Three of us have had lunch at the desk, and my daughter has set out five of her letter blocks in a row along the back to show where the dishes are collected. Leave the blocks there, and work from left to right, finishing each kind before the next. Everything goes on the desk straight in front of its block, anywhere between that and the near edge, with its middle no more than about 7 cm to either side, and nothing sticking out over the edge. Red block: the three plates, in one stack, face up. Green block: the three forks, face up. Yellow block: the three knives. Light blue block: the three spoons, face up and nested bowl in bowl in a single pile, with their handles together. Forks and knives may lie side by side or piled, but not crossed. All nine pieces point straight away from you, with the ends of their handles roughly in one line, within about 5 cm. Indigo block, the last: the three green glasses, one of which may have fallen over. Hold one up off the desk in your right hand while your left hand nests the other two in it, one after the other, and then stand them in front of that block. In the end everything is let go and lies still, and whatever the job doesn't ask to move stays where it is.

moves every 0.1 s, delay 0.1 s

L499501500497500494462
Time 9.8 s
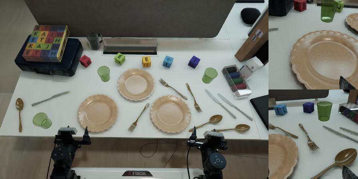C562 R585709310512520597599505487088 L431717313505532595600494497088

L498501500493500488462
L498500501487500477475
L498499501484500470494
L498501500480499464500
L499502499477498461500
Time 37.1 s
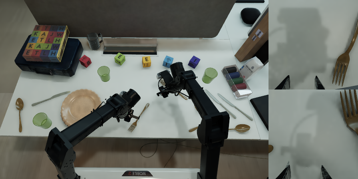C562 R545722366469593519583517553035 L488716330495598521593511466029

R545495524508475497500 L549511507481516500500
R531494519507480499500 L534507502485512500500
R519494514506485501500 L522505498488509501500
R503494509505490503500 L508501495492506501500
R495493507504494504500 L500499494496503501500
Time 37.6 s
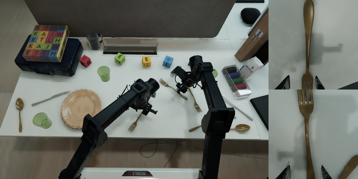C562 R565723374472595515567508574035 L508721336500600501585500448029

R491492506504497504500 L496498494497501501500
R491492506504498504500 L497498496
R491493506504498504500 L497497496
R491492506504498504500 L497497496
R493493506504499503500 L498498497
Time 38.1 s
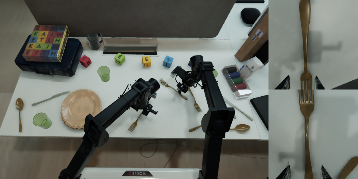C562 R565723374470594515565509576035 L508721336499600498585500447029

R496494504503499502500 L499498499
R498496503
R500497501
R500498501
hold
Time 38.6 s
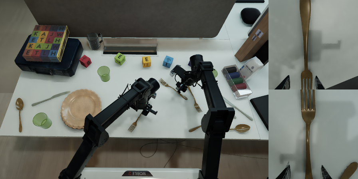C562 R564722375468593517564508577035 L508720335499600497585499447029

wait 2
L499509500500501501500
L499518500
L499528502499500502500
L500531504500500501500
L500528503
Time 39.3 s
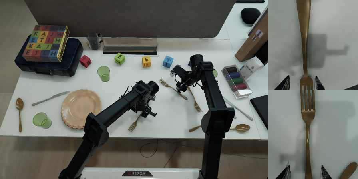C562 R564722375468593517564508577035 L507727335497600495584500446029

L500524502
L502512503
L501506503
L500503501
L499502501
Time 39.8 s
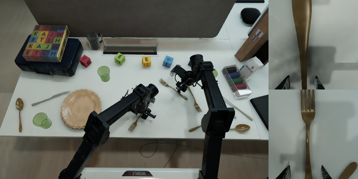C562 R564722375468593517564508577035 L507734335497600495584500446029

hold
hold
hold
L500501501500500501472
L500501500500500501472
L499501499499500501485
